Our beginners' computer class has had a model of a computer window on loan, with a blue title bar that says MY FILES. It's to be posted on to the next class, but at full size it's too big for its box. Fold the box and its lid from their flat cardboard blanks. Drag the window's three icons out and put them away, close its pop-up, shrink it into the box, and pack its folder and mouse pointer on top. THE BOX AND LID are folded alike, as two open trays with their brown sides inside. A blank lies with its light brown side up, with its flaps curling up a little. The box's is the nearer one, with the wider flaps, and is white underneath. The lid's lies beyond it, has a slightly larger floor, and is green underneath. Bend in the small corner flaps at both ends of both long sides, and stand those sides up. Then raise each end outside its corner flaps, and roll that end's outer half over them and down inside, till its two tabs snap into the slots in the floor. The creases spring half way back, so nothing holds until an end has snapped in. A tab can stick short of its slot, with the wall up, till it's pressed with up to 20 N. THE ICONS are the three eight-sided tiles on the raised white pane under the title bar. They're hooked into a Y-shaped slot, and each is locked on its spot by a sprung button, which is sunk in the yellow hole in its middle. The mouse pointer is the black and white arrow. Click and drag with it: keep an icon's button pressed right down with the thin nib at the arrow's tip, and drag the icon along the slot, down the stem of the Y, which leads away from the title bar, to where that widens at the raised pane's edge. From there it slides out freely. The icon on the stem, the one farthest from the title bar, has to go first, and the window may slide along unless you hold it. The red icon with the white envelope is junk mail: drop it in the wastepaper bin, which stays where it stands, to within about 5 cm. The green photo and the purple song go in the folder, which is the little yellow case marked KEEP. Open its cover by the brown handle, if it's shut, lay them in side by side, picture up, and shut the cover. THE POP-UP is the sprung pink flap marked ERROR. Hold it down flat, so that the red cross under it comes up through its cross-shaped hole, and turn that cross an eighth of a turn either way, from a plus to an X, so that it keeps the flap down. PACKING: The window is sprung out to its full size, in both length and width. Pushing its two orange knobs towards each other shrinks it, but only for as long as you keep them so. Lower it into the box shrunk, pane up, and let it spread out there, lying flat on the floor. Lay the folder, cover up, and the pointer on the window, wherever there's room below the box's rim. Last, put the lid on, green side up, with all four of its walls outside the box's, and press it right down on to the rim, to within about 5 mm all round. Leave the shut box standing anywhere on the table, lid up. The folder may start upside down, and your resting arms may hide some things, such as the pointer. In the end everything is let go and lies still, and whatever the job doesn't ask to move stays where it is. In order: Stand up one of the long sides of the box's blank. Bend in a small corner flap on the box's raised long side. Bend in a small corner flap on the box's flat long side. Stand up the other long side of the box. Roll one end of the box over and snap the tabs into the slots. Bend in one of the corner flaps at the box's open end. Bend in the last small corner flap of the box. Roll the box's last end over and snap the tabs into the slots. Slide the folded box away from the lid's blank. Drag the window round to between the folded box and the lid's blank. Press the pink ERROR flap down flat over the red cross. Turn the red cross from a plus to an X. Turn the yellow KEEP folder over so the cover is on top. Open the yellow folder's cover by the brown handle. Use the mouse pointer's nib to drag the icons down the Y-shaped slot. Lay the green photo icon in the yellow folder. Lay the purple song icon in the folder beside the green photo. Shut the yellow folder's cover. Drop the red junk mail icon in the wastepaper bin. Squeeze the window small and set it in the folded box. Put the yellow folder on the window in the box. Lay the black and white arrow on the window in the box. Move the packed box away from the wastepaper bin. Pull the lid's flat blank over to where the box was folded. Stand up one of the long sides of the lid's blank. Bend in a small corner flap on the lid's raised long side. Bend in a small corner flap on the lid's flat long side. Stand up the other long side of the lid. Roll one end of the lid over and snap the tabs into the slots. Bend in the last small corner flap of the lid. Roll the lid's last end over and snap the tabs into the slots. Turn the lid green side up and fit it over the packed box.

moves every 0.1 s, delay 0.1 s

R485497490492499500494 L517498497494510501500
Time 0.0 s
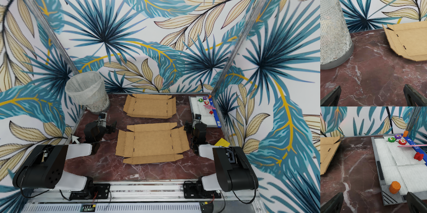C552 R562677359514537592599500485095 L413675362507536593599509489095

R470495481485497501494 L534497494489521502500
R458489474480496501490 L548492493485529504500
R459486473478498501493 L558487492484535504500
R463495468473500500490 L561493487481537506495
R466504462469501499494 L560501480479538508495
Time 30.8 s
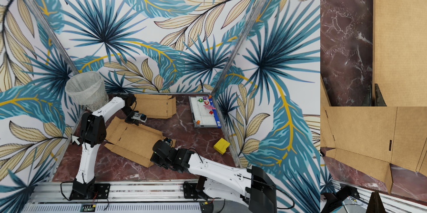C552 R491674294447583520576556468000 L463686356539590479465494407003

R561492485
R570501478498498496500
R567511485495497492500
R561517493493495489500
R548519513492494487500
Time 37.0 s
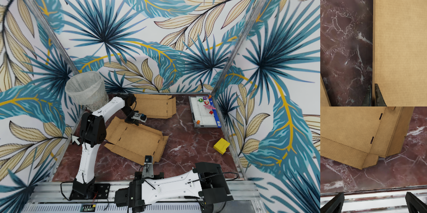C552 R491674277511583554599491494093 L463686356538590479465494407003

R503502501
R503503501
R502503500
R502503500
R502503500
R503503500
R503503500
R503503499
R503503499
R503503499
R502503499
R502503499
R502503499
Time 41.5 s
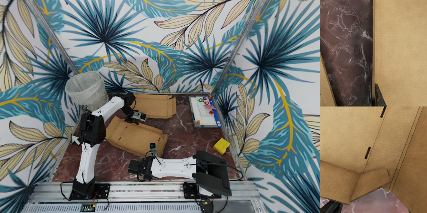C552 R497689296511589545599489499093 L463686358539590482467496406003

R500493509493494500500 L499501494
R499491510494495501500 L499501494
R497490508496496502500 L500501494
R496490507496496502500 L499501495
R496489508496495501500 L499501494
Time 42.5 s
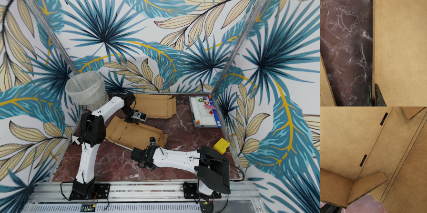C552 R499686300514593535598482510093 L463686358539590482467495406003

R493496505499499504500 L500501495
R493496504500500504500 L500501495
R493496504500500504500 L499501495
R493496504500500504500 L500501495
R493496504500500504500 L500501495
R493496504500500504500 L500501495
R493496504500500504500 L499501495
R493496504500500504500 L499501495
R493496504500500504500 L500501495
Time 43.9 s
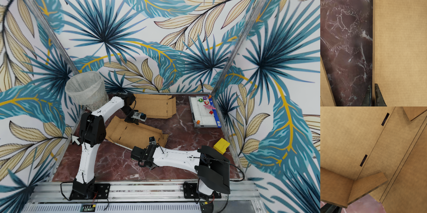C552 R499686300513593533598482512093 L463686358539590482467495406003

R495497503501501503500 L500501495
R495498503501501503500 L500501495
R495498504501501503500 L500501496
R496498504502501503500 L500501496
R496498504502501503500 L500501496
R496498504502501503500 L500501496
R496498504502501503500 L500501496
R496498504502501503500 L500501496
R496498504502501503500 L500501496
R496498503501501503500 L500501497
R497498503 L500501497
R497498503 L500501497
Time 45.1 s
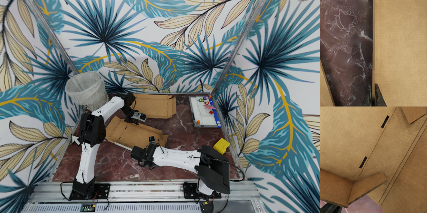C552 R498686301512594533598483512093 L463686357539590481466495406003

R497498502 L501501497
R497498502 L501501497
R497498502 L501500497
R497498502 L501501497
R497498502 L500501497
R497498502 L501501497
R498498502 L501500497
R498498502 L501501497
R498498502 L501500497
R495496505502494497500 L501500499
R492494508502488493500 L500499501500500500498
R489492511502483488500
R488494512502480485500
R491498510500478481493
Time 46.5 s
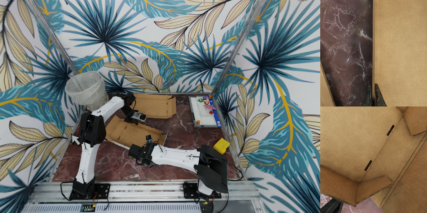C552 R495683303511593535596481520093 L462686357538591481465495406003

R494500509498478478494
R493500508498477480493 L502500500
R493500507497476482500 L502500499
R494501506496474486495 L503500499
R494503505495473488500 L503500498
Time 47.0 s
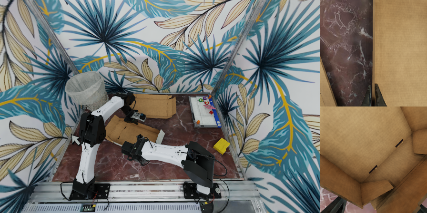C552 R490681306519592534584467543084 L462686358537591482465495406003

R495505504493473491500 L503500499
R494507503491473493500 L504500499
R494510501488474495500 L503500499
R494511499485475497500 L503500499
R495512496482476499500 L503500499
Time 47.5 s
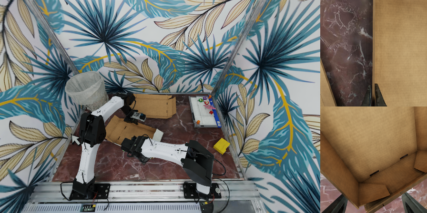C552 R488681308515594532566467568082 L462686358537591482465495406003

R496513493480476500500 L503500499
R497513491482480500500 L504500499
R498512488484484500500 L504500498
R499512486488488499500 L504500498
R499511486490492499500 L504500498
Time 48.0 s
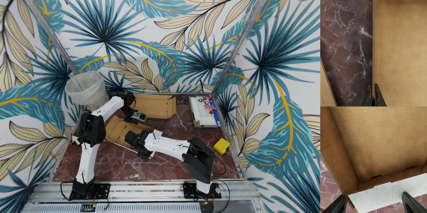C552 R488682311508598521552478583082 L462686358537591482466495406003

R499511486491494499500 L504500498
R500511486492495498500 L504500498
R504512484490486498500 L504500498
R508513481489477498500 L504500498
R512514478487470497505 L504500498
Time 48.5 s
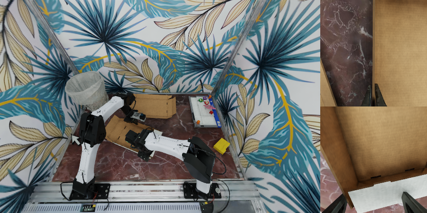C552 R488682311507598520546479587082 L461686358537591482465495406003

R516515475486466497506 L504500499
R517515475487463496505 L504499499
R519515477488462495500 L504500499
R519515478488461495500 L503500499
R519515479488461495500 L503500499
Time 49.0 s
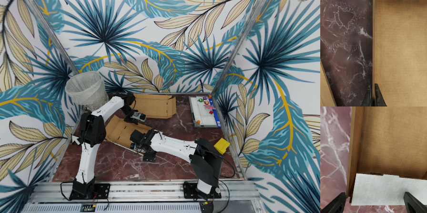C552 R491683310501598518511482598087 L462686357537591481465495406003

R520515480489461495500 L503500499
R520515480489461495500 L503500500
R520515481489461494500 L503500500
R519515481489460494500 L503500500
R519515482489460494500 L502500500
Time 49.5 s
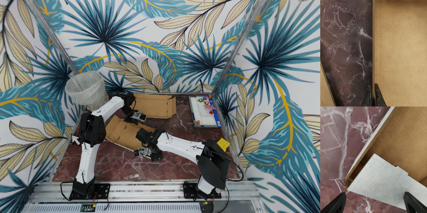C552 R495683312497598517471483594087 L462686357537591481465495406003

R519515482489460495500 L502500500
R518514483489460495500 L502500500
R518514483489459495500 L502500500
R514514488490457496485 L502500501
R511513492491455497485
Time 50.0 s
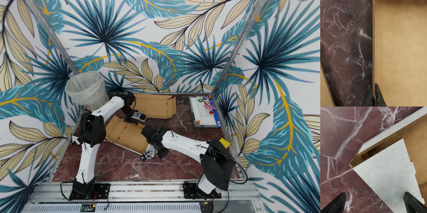C552 R498683316493599516435483574084 L462686357537591481465495406003

R508513493492456498479
R506514493492458499487
R501515491493469500486
R499516488493480501492 L499500502
R496518487493489502488 L499500502
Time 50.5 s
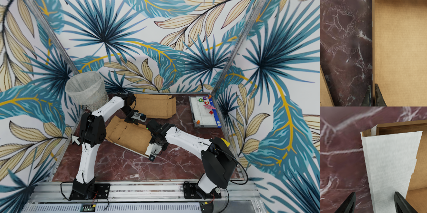C552 R498682321484598514411479542056 L463686357538590480465494407003

R494520487493494503492 L499500502
R494521487493497504488 L499500502
R494522487493498504492 L499500502
R497521485492498502500 L499500502
R501520483491498500500 L499500502
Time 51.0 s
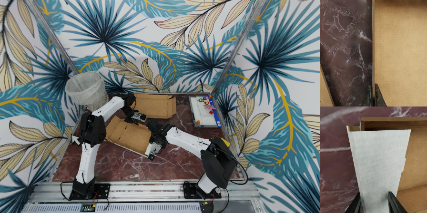C552 R494683324477596517412472537039 L463686357538590480465495407003

R502518482491498499500 L499500502
R502518482491498499500
R502518482491498498500
R502518482491498498500
R503518482491498498500
R503518482491498498500
R503518482491498498500
R503518482491498498500
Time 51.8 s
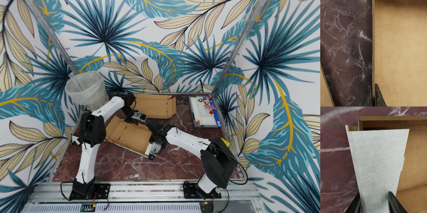C552 R494683324476595518412471537039 L463686357538590480465495406003

R503518482490498498500
R503516482491498498500
R503514483491498498500
R503512484492498498500
R503511484492498498500
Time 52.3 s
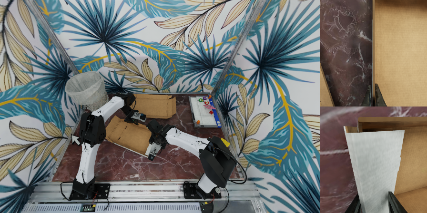C552 R493685324475595517412471537039 L463685357538590480465495406003

R504511484492498498500
R504511484492498498500
R504511483492498498500
R504511483492498498500
R504511483492498498500
R504511484492498498500
R504511484492498498500
R504510484492498497500
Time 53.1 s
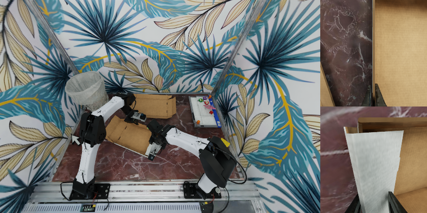C552 R493685324474595516412470538039 L463685357538590480465495406003

R505510485493498497500
R505510485493498497500
R505509485493498497500
R505509485493498497500
R505509485493498497500
R505509485493498497500
R505509485493498497500
R505509486493498497500
R505507487494499497500
R506506489495499497500
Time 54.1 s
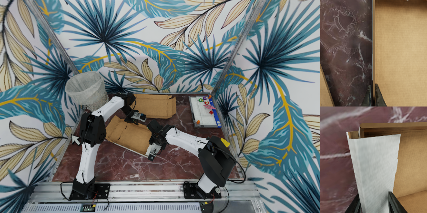C552 R493686323474596514412471538039 L463686357538590480465494407003

R506504490496499497500
R506504490496499497500
R506504491496499497500
R506504491496499497500
R506504491497499497500
R506504491497499497500
R506504491497499497500
R506503492497499497500
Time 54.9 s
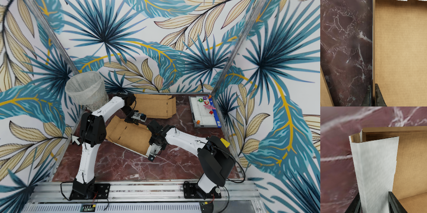C552 R493687322474596513412471538039 L463686357538590480465494407003

R505502492497499497500
R505502492497499497500
R503504493497499495500 L500500501501500500514
R502506494496500493500 L500500501501500500513
R499507496496500492493 L500500500500500500525
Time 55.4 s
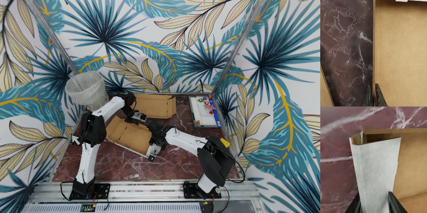C552 R494688321476596510412474539039 L463686357539590481465495406010

R495502503499501494493 L498500497499501501515
R495499506500501494492 L498483496499501501508
R498499507500501493500 L497467494
R499500507501501492494 L496454492497501501500
R498501508502501491500 L495450487495501502500
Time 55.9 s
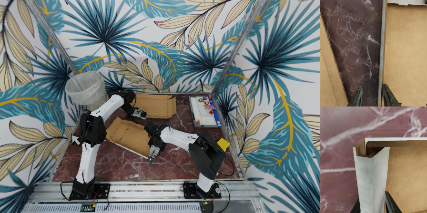C552 R494693319485599502410485540028 L465678360541590486466501406029

R499499508503501493495 L488467484492492503500
R499496510504501494500 L481488482489483504500
R499493511505501496494 L474505484487473505494
R498491512505500497500 L472500494493467504494
R497491512506500498494 L474491505500463503492
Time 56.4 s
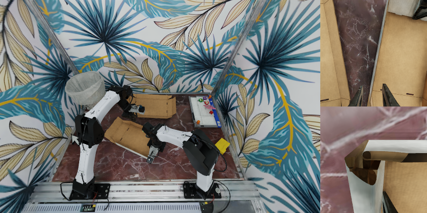C552 R495696317493600497409495541021 L461670358541590487482494402026

R495490513506500499500 L475489510503462503495
R495490513507500499495 L475493512503461504494
R495490514507500499500 L474498513501461504500
R495490514507500499494 L473500513501460505494
R494490514507500499495 L472500513501460505495
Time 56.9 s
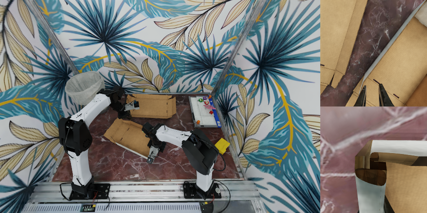C552 R496696317496600496409498541015 L453668361541591505529492405016

R495491514506500499494 L471498512501459505494
R495491514506500499495 L470497512501459505500
R496491513506500499495 L469497512501459505500
R496491514506499499500 L468498511500459505500
R496491513506499499492 L467498510500458505493
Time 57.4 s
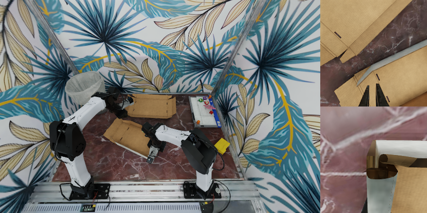C552 R496696317497600496409499541009 L445668365532592520570491429007

R496491513506499498492 L466498509500458504493
R496491513506499499493 L473498506501469504500
R496491513507499499493 L481497503502481504500
R497491513507499499493 L487497501502490505500
R497492513507499499493 L489497499502495505500
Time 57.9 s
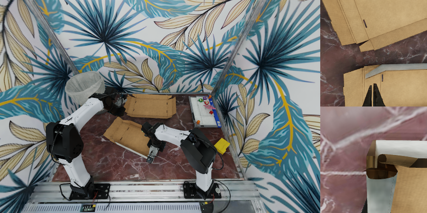C552 R496696317498600495409500541008 L438668369522593528591490461000

R496492513507499499493 L490497498502497505500
R496491512507499499493 L491497498502498505500
R496491512507499499493 L491497498502499505500
R496492512506499499493 L491497498502499505500
R496492513506499499493 L491497498502500505500
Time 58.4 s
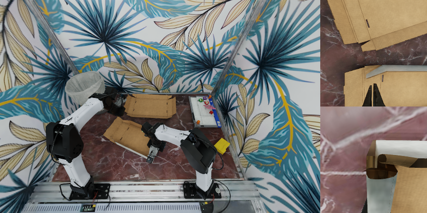C552 R496696317498600495409500541008 L438669369521594528593490464000

R496492513507499499493 L492497498502500505500
R497491512507499499493 L492497498502500505500
R497492512507499499493 L492497498502500505500
R497492512507499499493 L492497498502500505500
R497492512507499499493 L491497498502500505500
R497492512507499499493 L493497498502500504500
R497492512506499499493 L495497497502500503500
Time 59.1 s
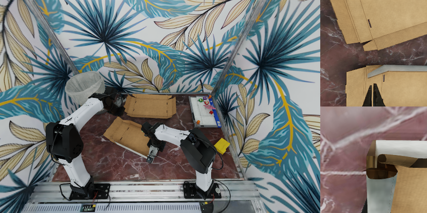C552 R496696317498600495409500541008 L437668369519594529593492464000

R496492511506499500493 L496499497
R497493509505500500493 L496501497
R497495508504500501493 L497500499
R497495507503500501493 L497500499
R497495507503500501493 L497499499
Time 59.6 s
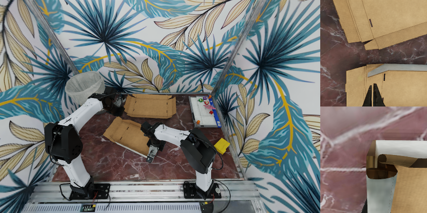C552 R496695318500600498408501540008 L436668369518594530593493464000

R497495507503500501493 L497499499
R497495507503500501493 L498499499
R497495507503500501493 L498499499
R496495506503500501493 L497499499
R497496505 L497499499
R497497503 L497500499
R496498502 L498499499
R497498502 L498499499
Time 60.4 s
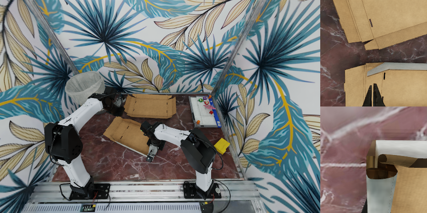C552 R496694320501600500408501540008 L436668369518594530593493464000

R497498502 L497499499
R496498502 L497499499
R496498502 L497499499
R496498502 L498499499
R497498502 L498499499
R496498502 L498499499
R497498502 L498500499
R497498502 L498500499
R497498502
R497498502
